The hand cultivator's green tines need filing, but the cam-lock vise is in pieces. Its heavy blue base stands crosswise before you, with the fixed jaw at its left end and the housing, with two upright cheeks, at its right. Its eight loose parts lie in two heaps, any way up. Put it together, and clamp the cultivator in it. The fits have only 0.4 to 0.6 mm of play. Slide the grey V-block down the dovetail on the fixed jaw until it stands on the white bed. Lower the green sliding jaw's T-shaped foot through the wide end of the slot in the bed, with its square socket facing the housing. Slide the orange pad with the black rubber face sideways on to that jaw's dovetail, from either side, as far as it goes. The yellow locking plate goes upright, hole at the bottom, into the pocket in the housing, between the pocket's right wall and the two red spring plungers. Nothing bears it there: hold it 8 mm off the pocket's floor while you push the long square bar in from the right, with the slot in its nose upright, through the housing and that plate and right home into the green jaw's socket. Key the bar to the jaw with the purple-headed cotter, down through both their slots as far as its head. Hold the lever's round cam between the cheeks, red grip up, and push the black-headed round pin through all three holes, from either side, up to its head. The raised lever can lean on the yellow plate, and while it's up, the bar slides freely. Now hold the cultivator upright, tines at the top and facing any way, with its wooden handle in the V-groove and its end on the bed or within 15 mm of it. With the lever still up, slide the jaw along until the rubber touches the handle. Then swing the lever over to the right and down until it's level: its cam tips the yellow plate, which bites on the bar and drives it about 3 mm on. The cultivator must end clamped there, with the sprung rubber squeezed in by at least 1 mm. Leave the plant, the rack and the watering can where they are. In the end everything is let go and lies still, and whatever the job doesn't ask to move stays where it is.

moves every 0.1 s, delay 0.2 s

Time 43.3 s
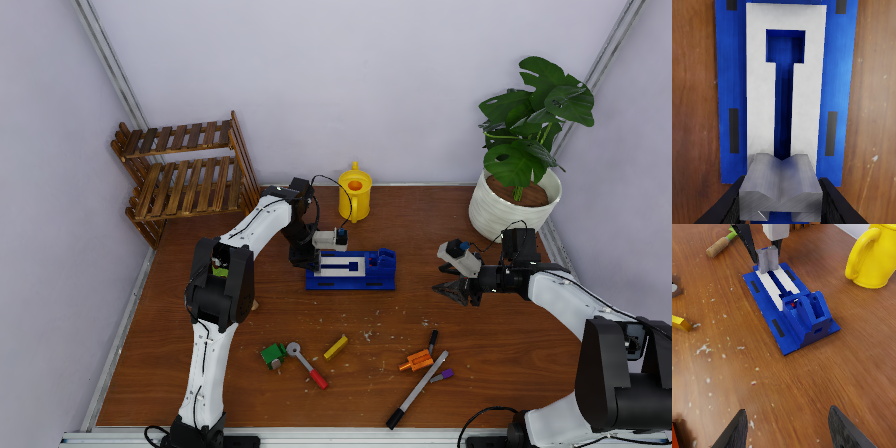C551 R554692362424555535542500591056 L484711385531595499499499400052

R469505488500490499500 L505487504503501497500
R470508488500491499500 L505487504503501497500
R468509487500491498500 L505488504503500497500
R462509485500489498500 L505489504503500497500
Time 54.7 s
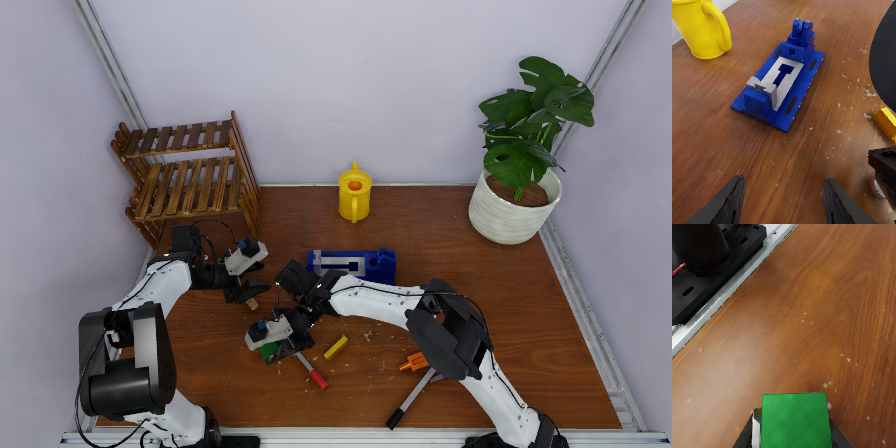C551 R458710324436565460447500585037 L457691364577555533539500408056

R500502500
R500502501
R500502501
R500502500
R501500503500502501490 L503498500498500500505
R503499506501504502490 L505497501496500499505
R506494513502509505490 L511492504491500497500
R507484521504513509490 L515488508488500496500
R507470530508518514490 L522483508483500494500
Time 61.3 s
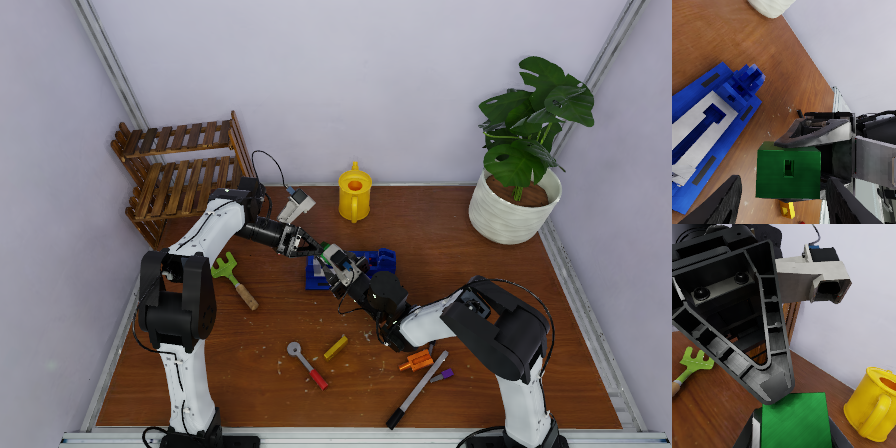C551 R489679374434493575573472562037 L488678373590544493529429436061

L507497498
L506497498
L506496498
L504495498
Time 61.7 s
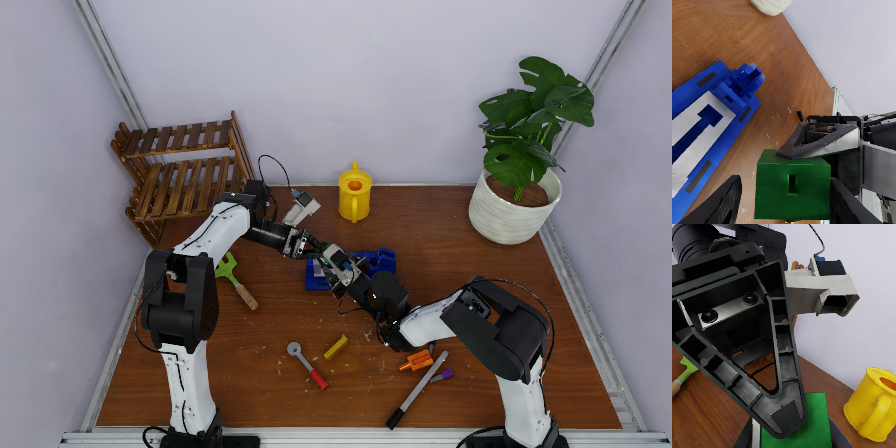C551 R489679374434493575573472562037 L490680373590543492529429436061

L502494497
L500493498503499501500
L499493497
L499493497
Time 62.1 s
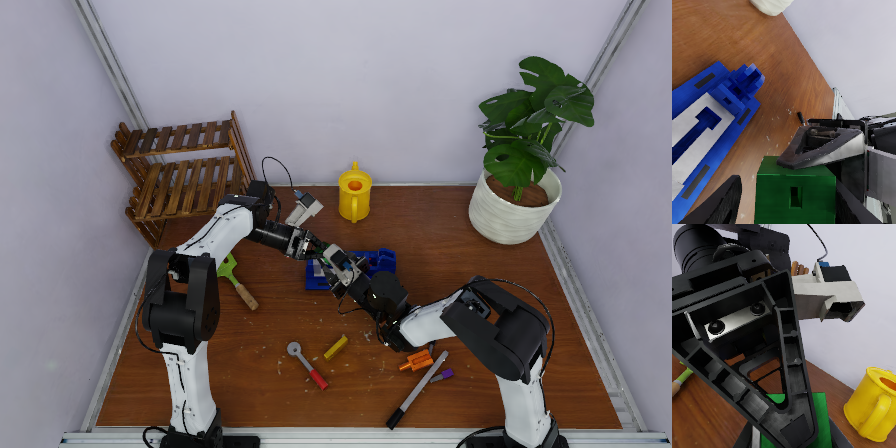C551 R489679374434493575573472562037 L492681373590543492529428437061

L499493497
L499493498
L500495499
hold
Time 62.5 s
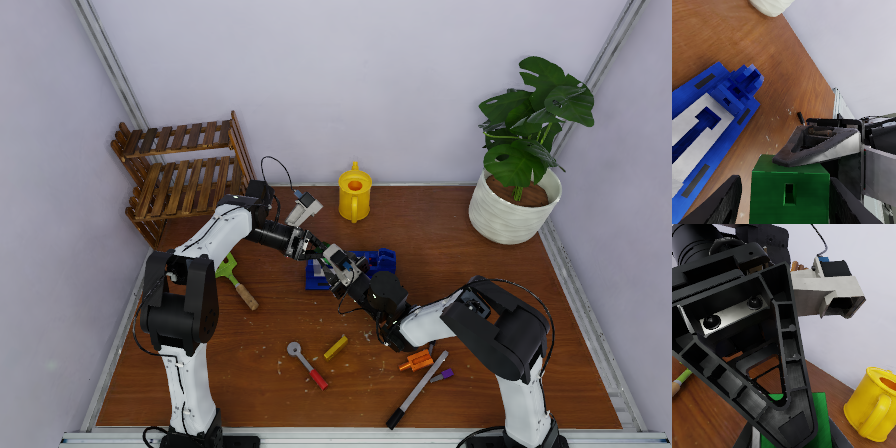C551 R489679374434493575573472562037 L492679373590544493530429436061

L500502500
L500503499
hold
hold
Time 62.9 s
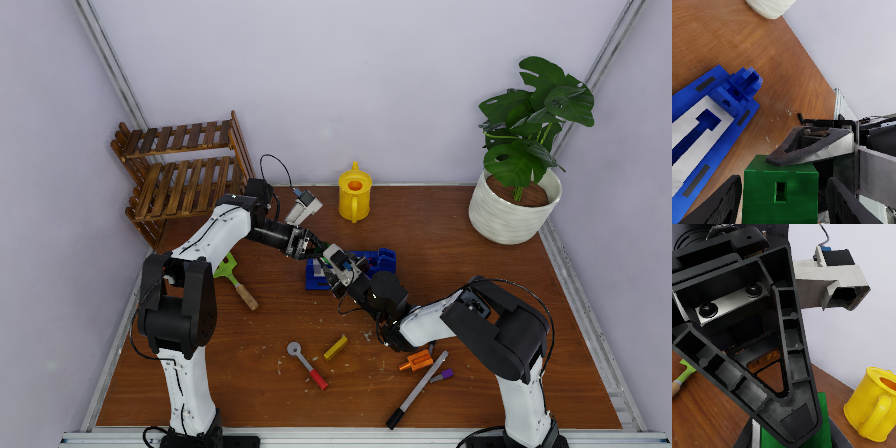C551 R489679374434493575573472562037 L492678373590544494530430435061

hold
L500499501500500499460
L500500501500500499460
L500500500500500499460
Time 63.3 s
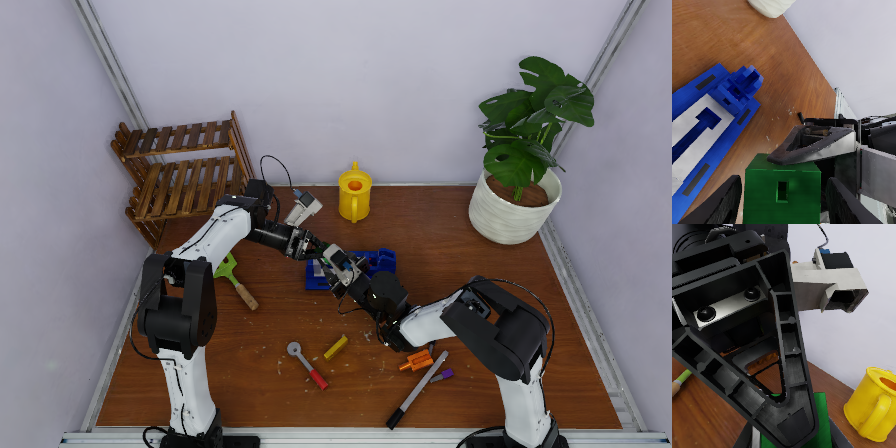C551 R489679374434493575573472562037 L491679372589545494531430435043

L501499500500500499460
L501499500500500499460
hold
hold
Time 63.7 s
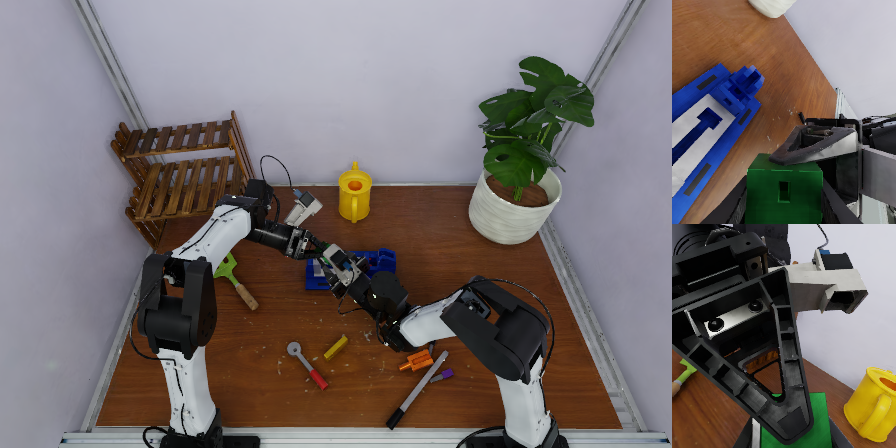C551 R489679374434493574573472562037 L491679372589545494531430435044

hold
hold
R500499500500500501514
R500499500500500501513
R500499500500500501512
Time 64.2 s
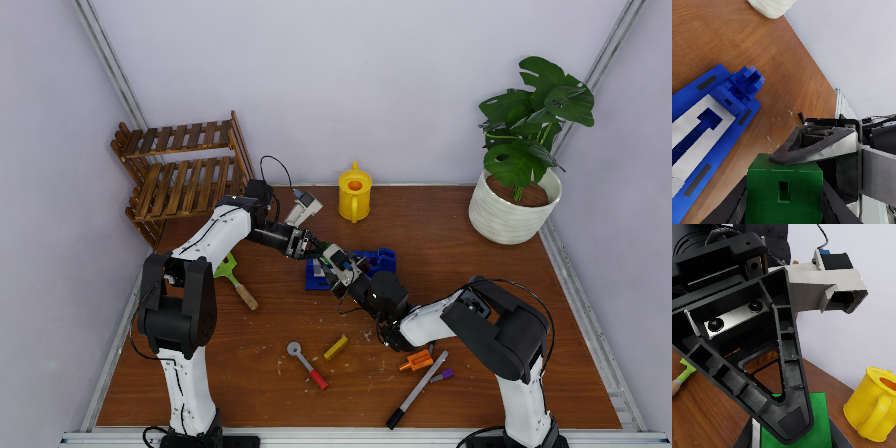C551 R489679374434493574573472562037 L491679373589544495531430435044

L500498500
R500503500 L500498500
R500503500 L500497500
R500503500 L500497500
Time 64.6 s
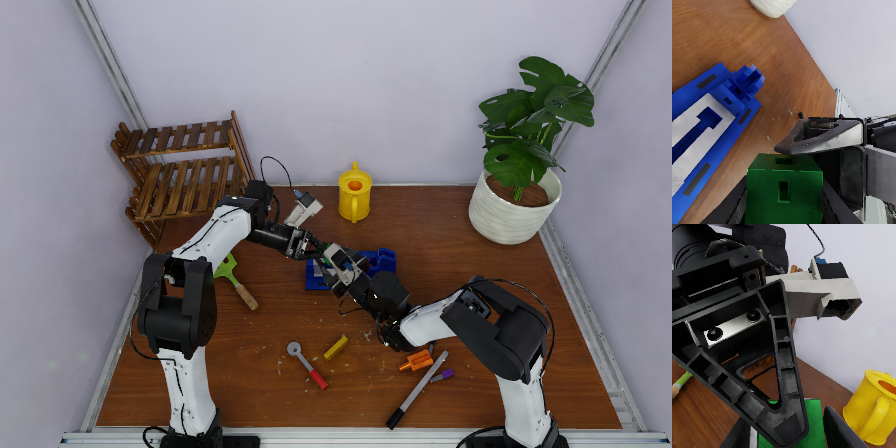C551 R489678374434491574573472562049 L491679372589544494531430436044

R500504500 L500498500
R500503500 L500498500
R500503500 L500498500
R500503500 L500498500
R500503500 L500498500
R502503498 L500498500
R504504495 L500498500
R511504489499500498500 L500498500
R517504483 L500498500
R523498478499499495500 L500498500
R525490476500499493500 L500498500
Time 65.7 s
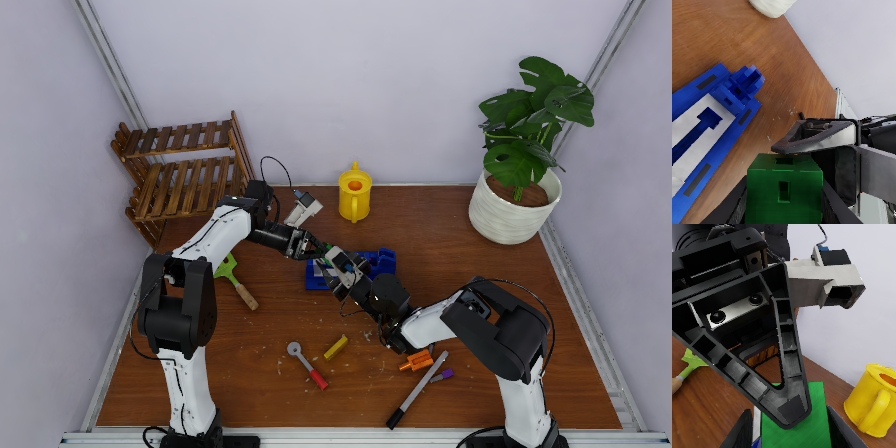C551 R491681372434495575573472563049 L491679372589544494531430435044

R528491476498498488500 L501499502501501501490
R530500475496497482500 L503501503503502502490
R533517481492496476500 L506506506507505505490
R536531488489495473500 L508514508509508509490
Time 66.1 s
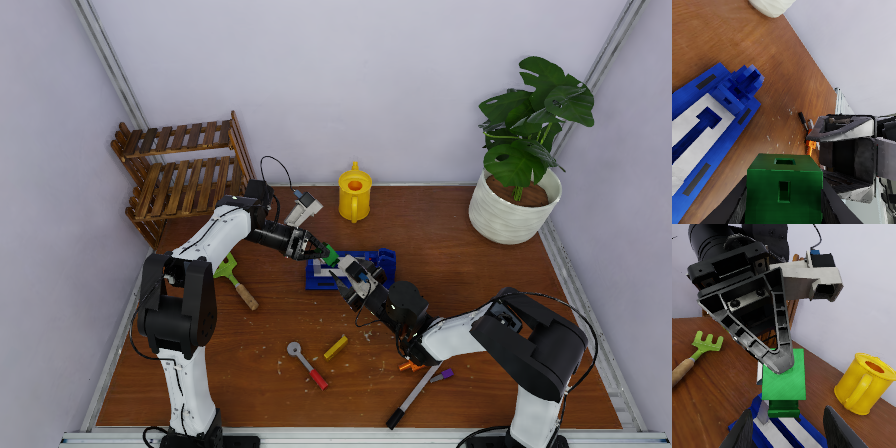C551 R499678365433500574571469564049 L491679372589544494530431435044

R536542498487494473500 L509523510510510512490
R536548503485492474500 L508532512510510515490
R528544502486492478500 L504535508507508515490
R527537500486490482500 L502535508507508515490
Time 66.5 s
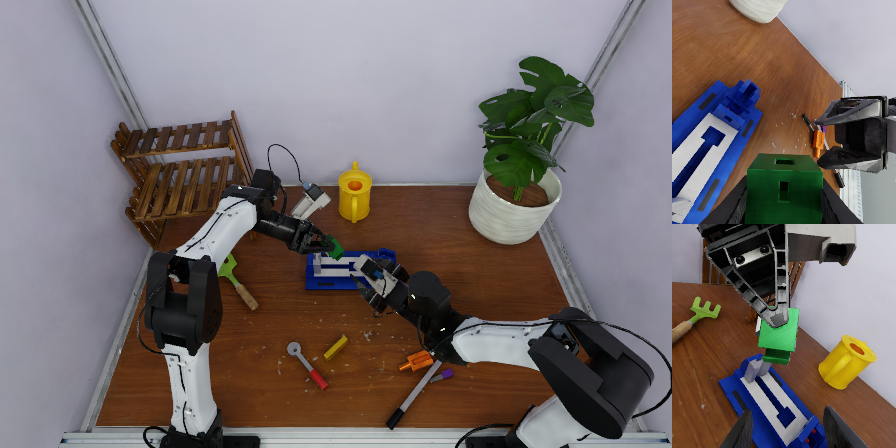C551 R510680364434518573563461567049 L495676375587548493526441424044

R527525501486489486500 L502532508509508515490
R527517502487489489500 L503531510509508514490
R532513500486490492500 L503532510509508515490
R533513494484488494500 L503533510509509515490
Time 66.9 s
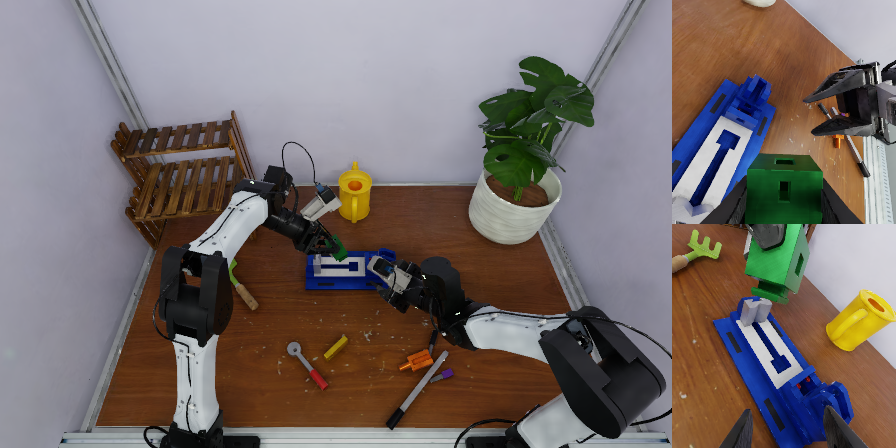C551 R524693369437543565553462576049 L498681377581558491524454415044

R533512490484488496500 L502533510509508515490
R534506486483488500500 L502534510509508516490
R533502480483488503500 L502534511509508516490
R531498478483489505500 L502533512509508516490
